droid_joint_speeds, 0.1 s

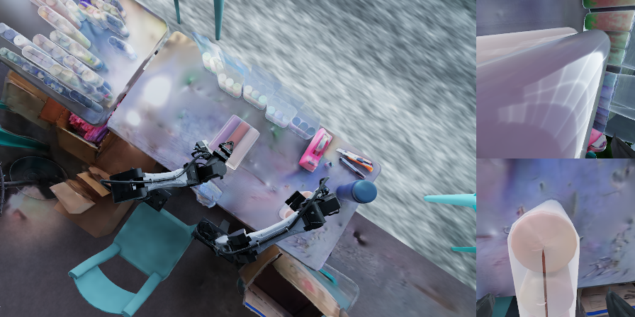R joints -31 110 112 -87 -1 -22, 324 -389 206, 10 -2 -100, -16 -99 0, 92. L joints -43 94 46 3 -30 -116, 355 -12 104, 80 -5 -60, 59 -4 80, 92. Camera 228 -160 1422, 9 7 -99, 56 -83 0

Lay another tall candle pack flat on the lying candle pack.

[0.02, 0.04, -0.03, 0.02, 0.03, 0.01, 0.00, -0.04, -0.11, -0.13, 0.01, -0.02, 0.02, 0.00]
